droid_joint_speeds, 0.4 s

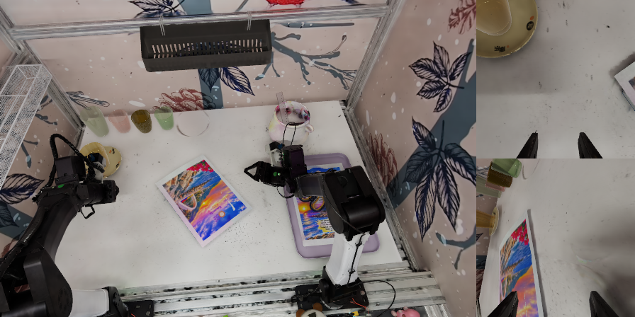R joints 11 108 48 20 -39 33, 409 -124 45, 47 72 -51, 15 -64 -76, 63. L joints 11 81 55 -33 10 8, 347 341 109, 50 -7 -86, -1 -100 7, 35. Camera -93 -41 903, 55 -4 -83, -8 -100 -1

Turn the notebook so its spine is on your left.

[0.22, -0.22, -0.06, -0.25, 0.32, -0.31, 0.23, -0.58, 0.12, -0.07, 0.23, -0.42, -0.92, 0.41]
